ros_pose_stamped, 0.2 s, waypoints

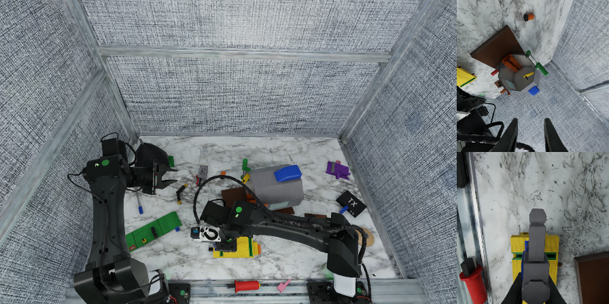R 146 99 104, 0 22 -98, 100 -2 0, 21. L 294 252 299, 41 -70 -58, 81 -1 59, 28. Camera -92 98 900, 63 -3 -78, -1 -100 3
right_pose: {position: {x: 0.1456, y: 0.0989, z: 0.1037}, orientation: {x: -0.709, y: -0.697, z: -0.078, w: 0.077}}
right_gripper: {position: 0.0214}
left_pose: {position: {x: 0.2942, y: 0.2520, z: 0.2986}, orientation: {x: 0.709, y: 0.536, z: -0.055, w: 0.455}}
left_gripper: {position: 0.0282}

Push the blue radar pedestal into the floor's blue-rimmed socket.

right_pose: {position: {x: 0.1455, y: 0.0969, z: 0.0963}, orientation: {x: -0.705, y: -0.701, z: -0.091, w: 0.065}}
right_gripper: {position: 0.0000}
left_pose: {position: {x: 0.2943, y: 0.2521, z: 0.2986}, orientation: {x: 0.709, y: 0.536, z: -0.055, w: 0.455}}
